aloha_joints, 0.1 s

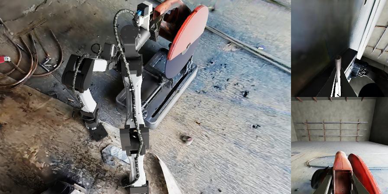R joints 59 112 127 -1 39 -10, 368 190 540, 93 31 20, 31 -95 1, 32. L joints 38 88 37 8 24 -77, 341 389 77, 78 9 -62, 59 21 78, 10. Camera -89 -385 1169, 29 42 -86, 82 -57 0
[0.662, 1.537, 0.653, 0.133, 0.425, -1.350, 0.11, 1.026, 1.946, 2.219, -0.019, 0.687, -0.176, 0.34]

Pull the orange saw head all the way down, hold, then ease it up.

[0.662, 1.537, 0.653, 0.133, 0.425, -1.350, 0.00, 0.997, 2.062, 2.378, -0.014, 0.632, -0.203, 0.00]
